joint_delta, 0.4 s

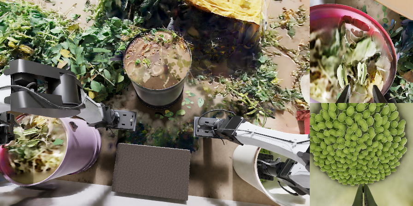R joints -124 117 37 -11 1 -30, -136 -428 77, 0 2 -100, -100 7 0, 5. L joints 109 85 79 -77 0 0, -89 495 375, -4 13 -99, 95 32 0, 36. Camera -83 -1 923, 23 7 -97, 9 -99 -5

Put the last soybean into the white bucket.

R497503486514495497498 L500500500500500500501
